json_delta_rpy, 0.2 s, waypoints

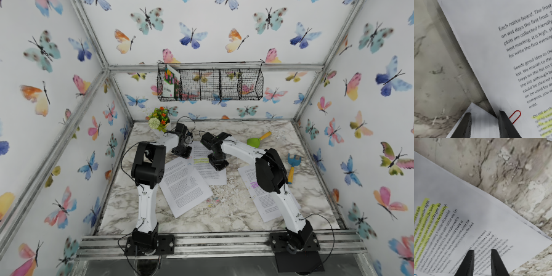R 348 3 43, 4 0 -100, -83 -56 -3, 20. L 452 183 17, 23 -15 -96, -41 -91 4, 30. Camera -122 73 873, 63 -2 -77, -2 -100 0

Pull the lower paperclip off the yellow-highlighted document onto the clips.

{"right": {"position": {"x": -10.1, "y": -6.1, "z": -13.4}, "rotation": {"roll": -0.4, "pitch": 2.7, "yaw": 1.5}, "grip": 0.21}, "left": {"position": {"x": 17.3, "y": -2.9, "z": 26.3}, "rotation": {"roll": -2.0, "pitch": -8.5, "yaw": -21.9}}}
